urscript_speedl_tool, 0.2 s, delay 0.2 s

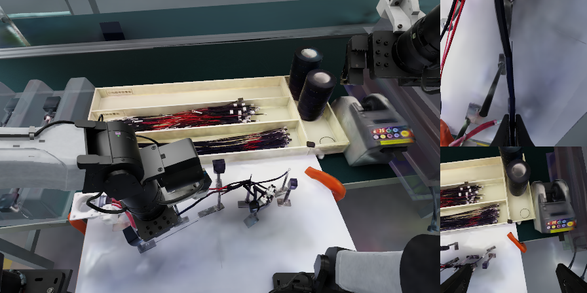R 255 278 343, 2 87 49, 100 0 -3, 95. L -117 506 184, 4 100 3, 49 0 -87, 9. Camera 596, 0 81 59, 100 0 0

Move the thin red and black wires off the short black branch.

speedl(in_tool([0.000, 0.000, 0.000, 0.00, 0.00, 0.00]), a=5) # right
rq_move(0) # right
speedl(in_tool([0.003, -0.003, -0.017, -0.01, 0.20, 0.08]), a=5) # left
rq_move(255) # left
